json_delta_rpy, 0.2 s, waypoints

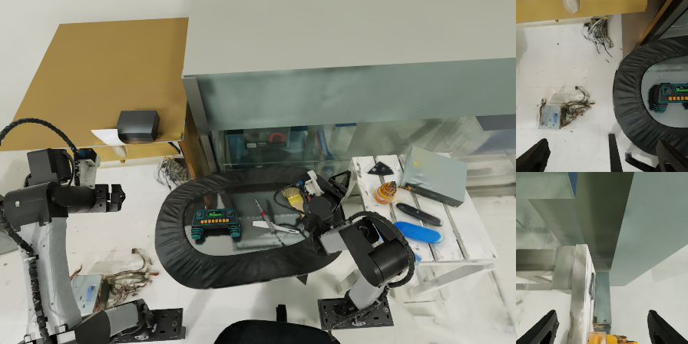R 362 -316 158, 73 -68 0, -1 0 100, 78. L 272 351 308, 48 1 -87, -2 -100 -2, 93. Camera -87 -35 978, 52 -1 -85, -6 -100 -2

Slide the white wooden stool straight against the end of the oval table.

{"right": {"position": {"x": -0.8, "y": 9.0, "z": 11.0}, "rotation": {"roll": -0.6, "pitch": 1.6, "yaw": 2.1}}}
